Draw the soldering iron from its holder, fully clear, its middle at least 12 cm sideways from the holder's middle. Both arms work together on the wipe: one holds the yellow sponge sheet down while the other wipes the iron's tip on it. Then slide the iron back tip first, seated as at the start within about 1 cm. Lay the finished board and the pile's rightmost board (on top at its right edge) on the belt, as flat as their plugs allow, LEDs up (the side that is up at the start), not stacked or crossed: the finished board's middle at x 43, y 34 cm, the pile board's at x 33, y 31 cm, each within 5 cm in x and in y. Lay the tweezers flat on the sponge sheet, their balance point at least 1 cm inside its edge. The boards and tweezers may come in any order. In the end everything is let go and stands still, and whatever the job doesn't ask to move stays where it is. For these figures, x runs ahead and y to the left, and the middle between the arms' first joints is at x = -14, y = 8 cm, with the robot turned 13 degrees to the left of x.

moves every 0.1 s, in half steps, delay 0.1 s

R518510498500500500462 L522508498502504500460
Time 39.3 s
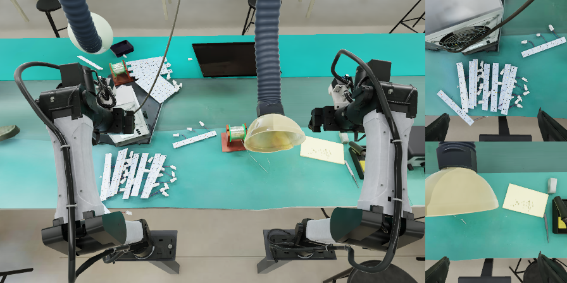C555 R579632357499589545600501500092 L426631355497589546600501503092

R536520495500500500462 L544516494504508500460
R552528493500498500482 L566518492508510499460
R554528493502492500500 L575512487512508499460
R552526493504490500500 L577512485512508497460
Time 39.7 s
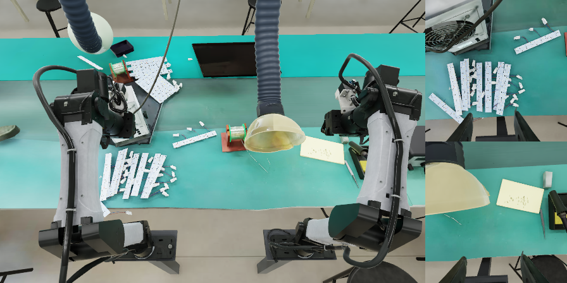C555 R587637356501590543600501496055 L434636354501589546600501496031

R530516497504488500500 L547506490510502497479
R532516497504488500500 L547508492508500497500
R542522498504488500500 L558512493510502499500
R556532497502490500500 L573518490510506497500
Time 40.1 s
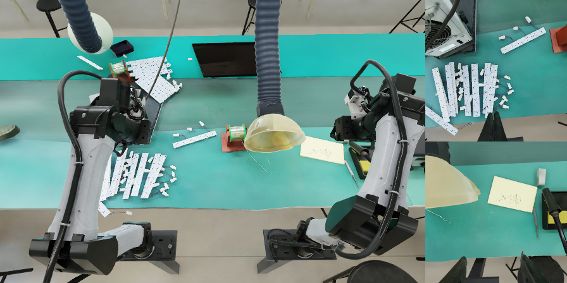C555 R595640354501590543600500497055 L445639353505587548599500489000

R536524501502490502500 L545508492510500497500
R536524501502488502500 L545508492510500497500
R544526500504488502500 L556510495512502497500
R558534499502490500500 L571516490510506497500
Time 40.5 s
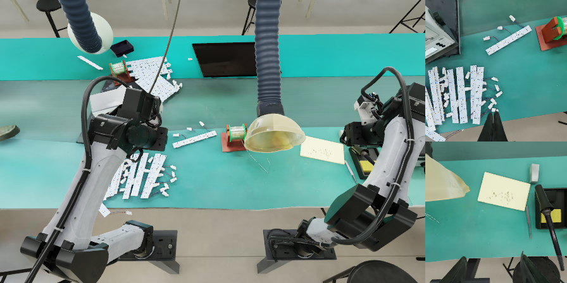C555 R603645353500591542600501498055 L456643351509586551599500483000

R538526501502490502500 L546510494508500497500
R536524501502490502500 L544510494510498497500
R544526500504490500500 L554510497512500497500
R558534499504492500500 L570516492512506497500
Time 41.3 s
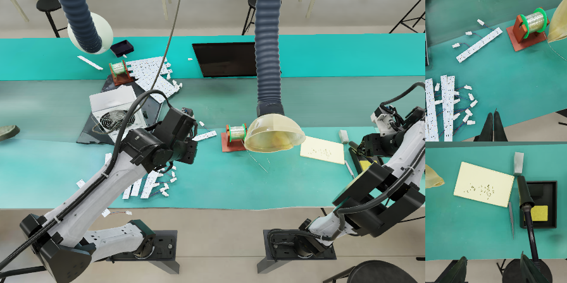C555 R620655350500592540600501499055 L478650348517582555596499471000

R542522502504492500500 L548518500
R539522507506492499500 L548518498506502499500
R541522510508492497500 L558516499510504497500
R549534510506494499500 L574524496510508499500
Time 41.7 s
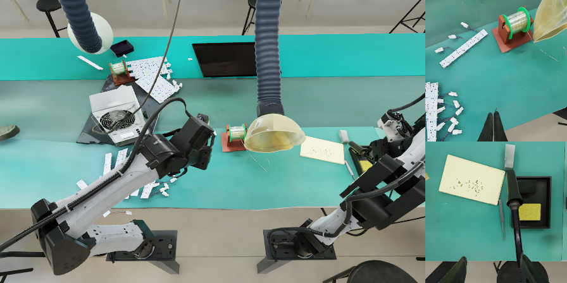C555 R628661350499592540600501500055 L489654347521580556594499466000

R535526507504494502500 L548520498506504501500
R523530514504494502500 L548520498506502499500
R520534522506494499500 L560516499508504497500
R518548525506494499500 L576524493508508497500
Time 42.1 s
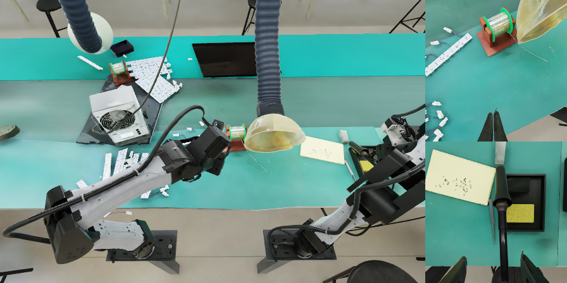C555 R635667350499592540600500501055 L499657346525578557592500460000

R505542516502496504500 L550520496506504499500
R497540516503496506500 L550518496506504499500
R496540522 L560518497508506497500
R496546526 L572522496508508499500
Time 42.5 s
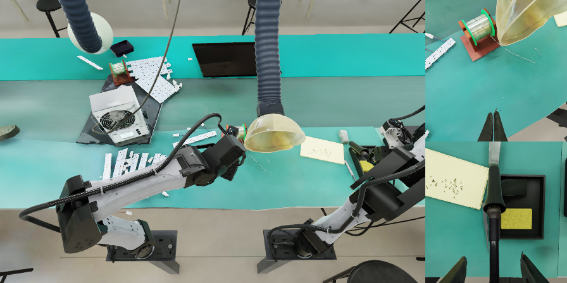C555 R638674352500591541600499502055 L510661345529577557589500455000

R490540523501498506500 L554518497506506499500
R488530519 L546508500508504497500
R491522517 L544498502510504495500
R493520517 L544500500508504497500
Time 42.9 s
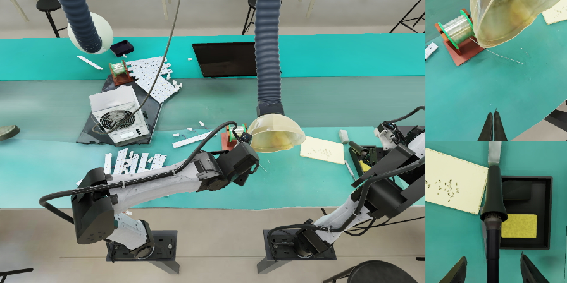C555 R637679355499591541600499503055 L519666343532576557587501451000

R493520515 L538500501506504497500
R493518513 L536492503508502495500
R493516511 L535484505507502493500
R495514510 L533484505508502495500
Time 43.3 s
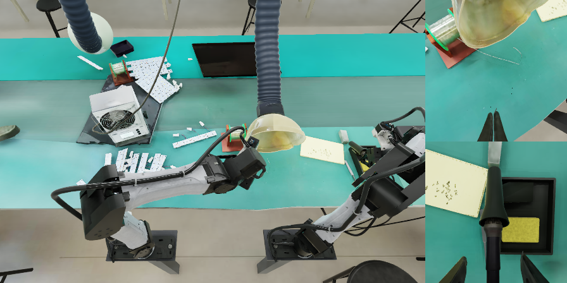C555 R637681356499591541600500502055 L523670342532576557586502448000

R495514510 L533482505507502493500
R495514510 L535478505507502493500
R495514510 L535476507507502493500
R493512509 L531474507507502493500
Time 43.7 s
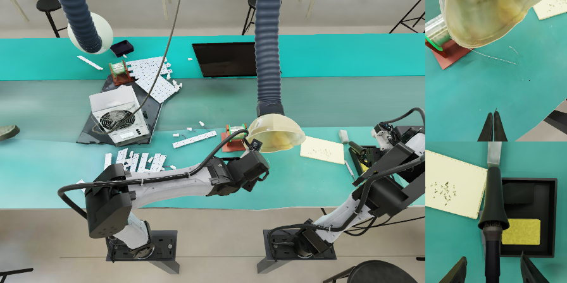C555 R637682357499591541600500502055 L525672342532576557585503447000

R495510507 L527468510507502491500
R495508507 L525464510507500489500
R495506507 L523464510507500491500
R495506507 L523464510507500491500
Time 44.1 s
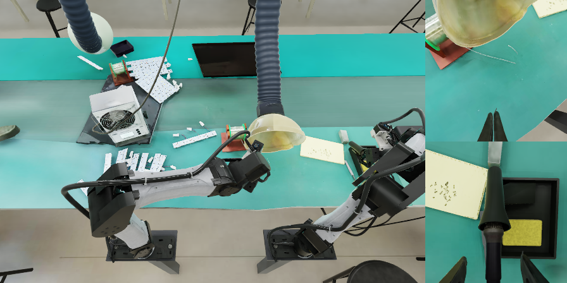C555 R637683357499591541600500502055 L526673341532576556585503447000

R495506507 L523464510507500491500
R496504504 L519472506507500493500
L510486503
L504496502
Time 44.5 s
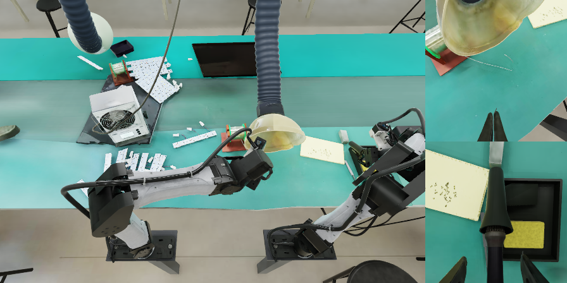C555 R637684357498591541600501503055 L529669342535573559585502447000

hold
hold
hold
hold
hold
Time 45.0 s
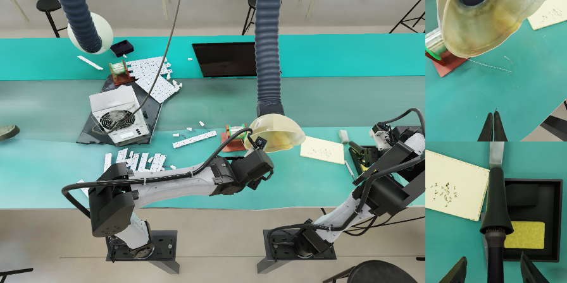C555 R636684357498591541600501503055 L529668343535573559585502447000

hold
R508496497500500498460 L514504503502504500500
R518492494500500496460 L529510508504506500500
R523488492499500494467 L543518512506508499500
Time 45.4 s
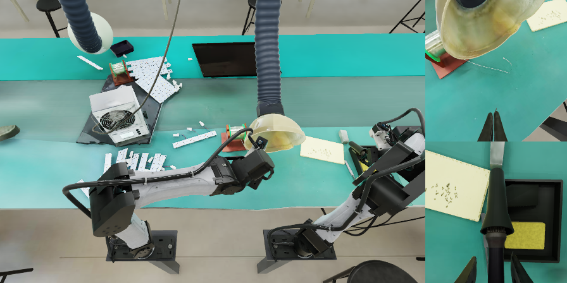C555 R636684358498591541600501503025 L531668343536571560585502447000

R527482492499500492484 L551526514506508499500
R524482494499498492486 L562530515506508497500
R524482494499500492486 L568532516508508497500
R524482494499500492486 L545522510506506499500
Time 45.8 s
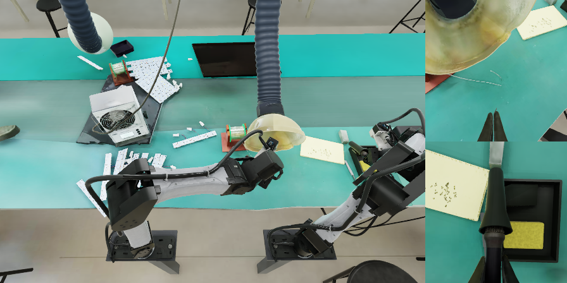C555 R637684357498591541600501503015 L541672346541568561582501443000

R523480492497500492490 L545524512506506501500
R525478488495500492490 L558520515508506497500
R525478488497500490490 L547518512506504497500
R527472484493500491490 L547530506502508500500
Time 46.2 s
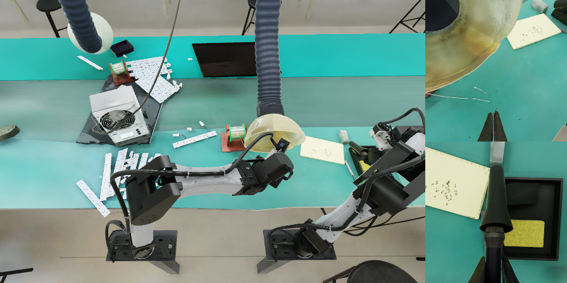C555 R637683357497592540600501504015 L551675349545564563581502441000

R526466478489500491490 L559528507502510496500
R528466481491500489490 L555522505502510496500
R530450477493500485490 L556530503502512498500
R527432467492500483490 L565530508504512496500
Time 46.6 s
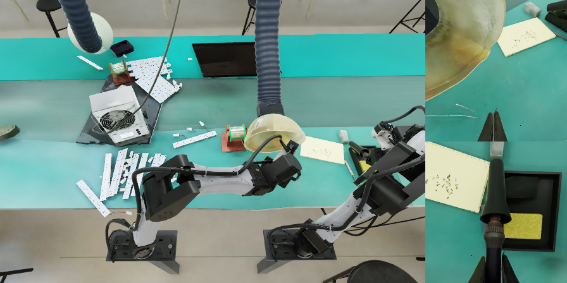C555 R637681354497594535600502504015 L560679351548561563579502439000

R528436473496500482490 L551524506502510498500
R529432467500500482490 L544532518502506500500
R522428456501498484490 L547530534504504498500
R523430462502498482490 L537524531
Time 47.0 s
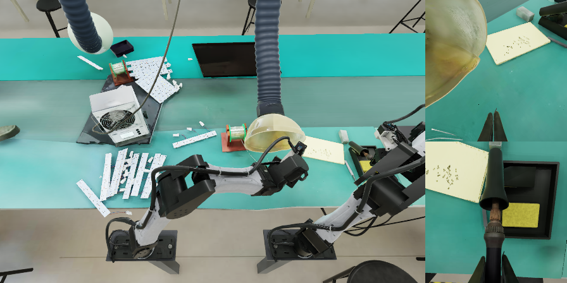C555 R637678350496595531600503504015 L569682354552557564577501436000

R519424462508496481490 L537532531502504500500
R512420457511496485490 L546530538502504498500
R511416445511496487490 L554534547502502498500
R515414442511498485490 L549546550500502502500
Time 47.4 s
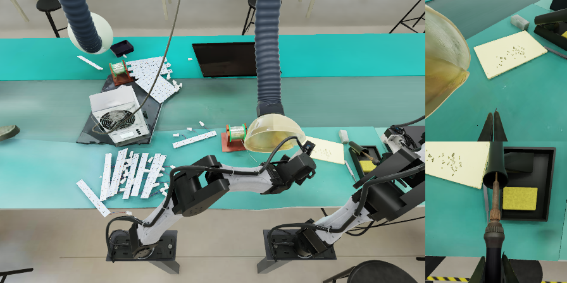C555 R637673342496595530600503503015 L578685359554554565576502435000

R497432442505504488490 L539544557502498502500
R477450440497512490490 L532540563504494504500
R451468472497512490490 L528536566502492504500
R434486498497512490490 L524534566502492504500
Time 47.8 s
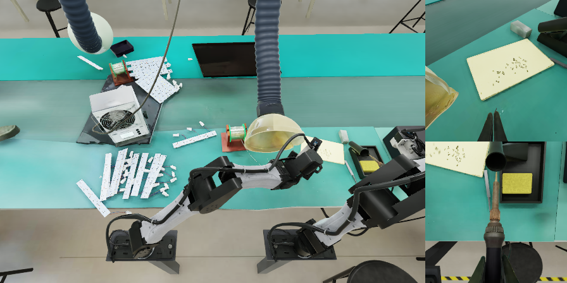C555 R636667334499595532600501500015 L587690367554551567577502436000

R452490506497510492490 L510528547500494504500
R460498520499512492490 L508530545500494504500
R462508527499516492490 L514532547
R461526538496514496490 L514536549500496502500
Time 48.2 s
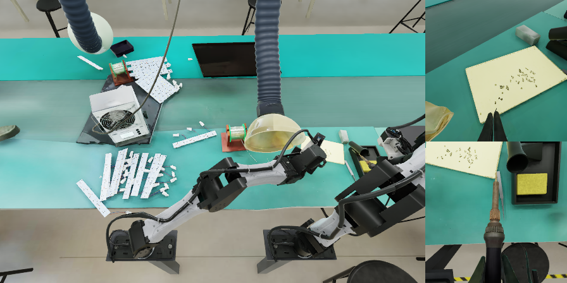C555 R626668337501595531600500498015 L593692374552549570579503439000

R474534542494514501490 L506544548498496504500
R489530533494512501490 L499542538498496504500
R491536539494512501490 L507536515498498500500
R490542547494510499490 L515534493498502498500
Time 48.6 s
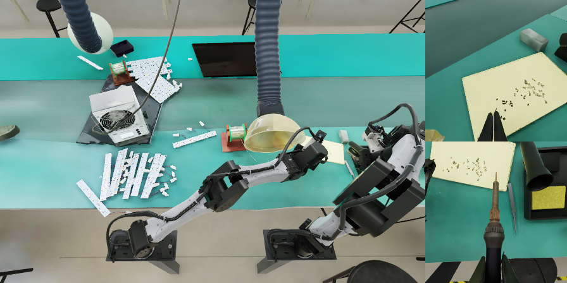C555 R621674346501595530600501495015 L596695379552548571580503440000

R493528533494508499490 L511528489
R488534529494510501490 L501548492494500505500
R491538533494510499490 L495560492495500507500
R488536529494508499490 L492560495495500507500
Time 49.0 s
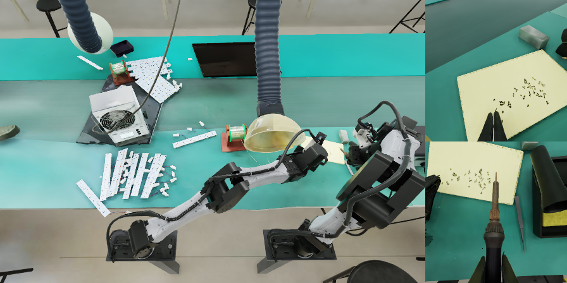C555 R618681354501596529600501494015 L597699379552548571580503440000

R490528529494506499490 L490556495495500507500
R499516530498506496490 L490552495495500507500
R503510534499504494490 L488556495493500507500
R507504530501504494490 L488560495493500509500
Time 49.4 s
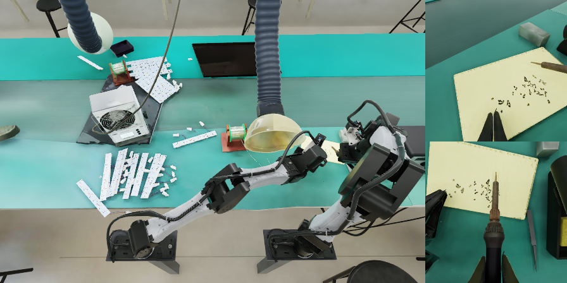C555 R615687360499596527600503493015 L598700379553547571580502440000

R510498527501504494490 L487562493493500509500
R514492517501504494490 L490552495495500507500
R515488513501502492490 L492538497494500505500
R519482510503502492490 L494532497494500505500
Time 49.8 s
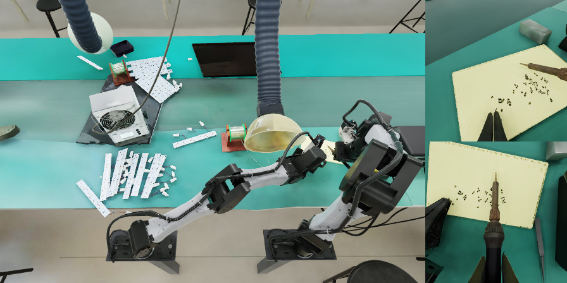C555 R613690363498596526600504493015 L598701379552547571580502440000

R519480510503502492490 L494528499494500503500
R519480510503502492490 L496522498
R519480510503502492490 L498520498496500500500
R517484509503502492490 L498520498
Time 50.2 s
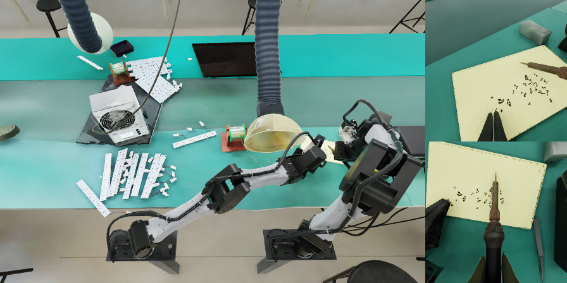C555 R614689363499596527600503492015 L598701379553547571580502440000

R510488505501502494490 L498520498
R506492501 L496522498
R504494502 L496522498
R502494502 L496522498
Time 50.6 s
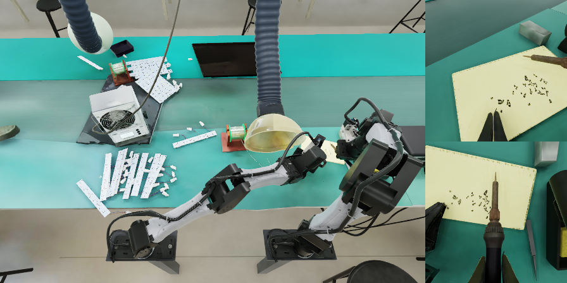C555 R616688364502596527600501491015 L598701379553546571580502440000

R500496502 L496524498
R500496502 L496524498
L496522498
L496520498
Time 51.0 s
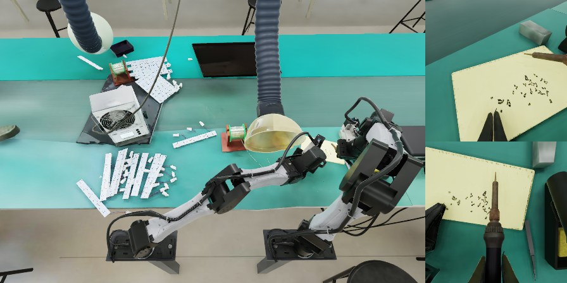C555 R616688364502596527600500491015 L598702379553546571580502440000

L496516498
L496518498
L496516498
L496516498
L498516498
L498516496
L498514498
L498514498
L498514498
L498514496
L498514496
L498514498
L498512498
L498512498
L498512498
L498512498
L498512498
L498512498
L498510498
L498510498
L498510498
L498510498
L498510498
L498510498
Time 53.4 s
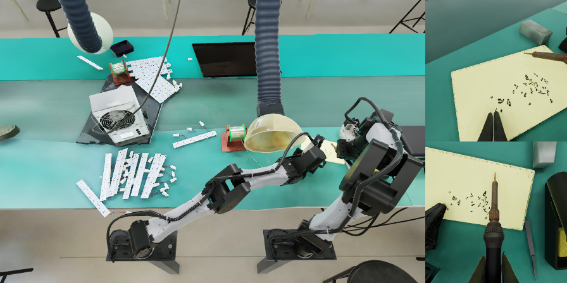C555 R616688364502596527600500491015 L598702379553546571580501440000

L500510498
R495510492506498501490 L500510496
R491520485512496503490 L500510498
R486550477505496508490 L498510498
R481582470493496513490 L498510498
R483562461493498509490 L498510498
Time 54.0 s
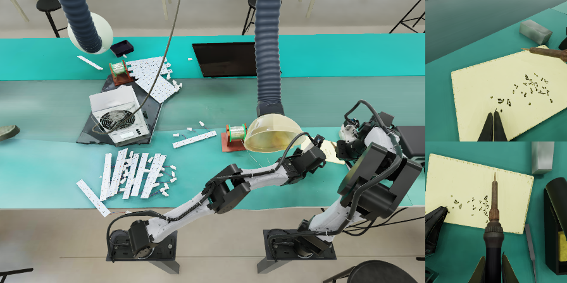C555 R616688365504594534600499493015 L598702379553546571580501440000

R480538450497498506490 L498510498
R474526436495498507490 L498510498
R472518430495498507490 L498510498
R472522432495498507490 L498510498
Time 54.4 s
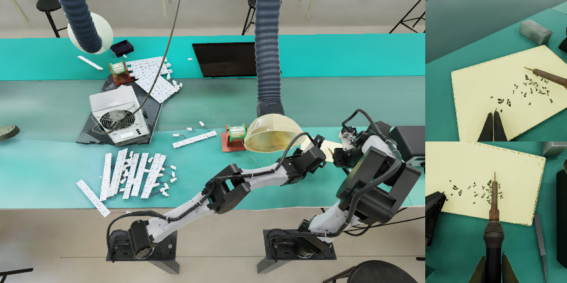C555 R613692359502594534600500493015 L598702379553546571580501440000

R472526432495496507490 L498510498
R474526434495496507490 L498510498
R474524436495498507490 L498510498
R485496465496500502490 L498510498
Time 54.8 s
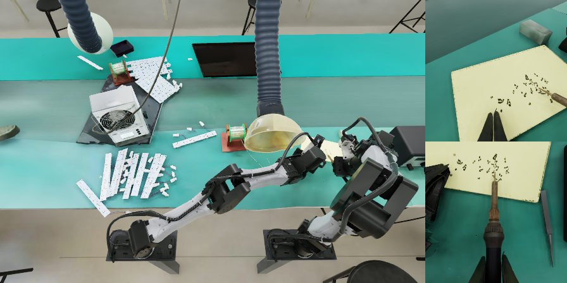C555 R611692350502594533600500492015 L598702379553546571580501440000

R497468492496502498490 L498510498
R505470506 L498510498
R519480536498504498490 L498510498
R521500554492504505490 L498510498
